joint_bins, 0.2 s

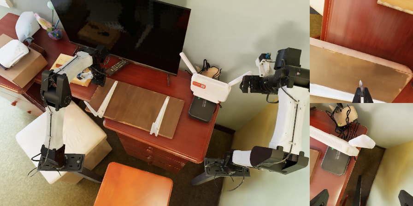R joints -13 77 97 -84 -6 -11, 272 -445 308, 45 1 -89, -1 -100 -2, 95. L joints -18 133 114 -72 1 -109, 424 259 54, -3 0 -100, 100 0 -3, 6. Camera -163 -42 962, 47 0 -88, 3 -100 1

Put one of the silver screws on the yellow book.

128 128 128 128 128 128 255 128 128 127 128 128 128 5
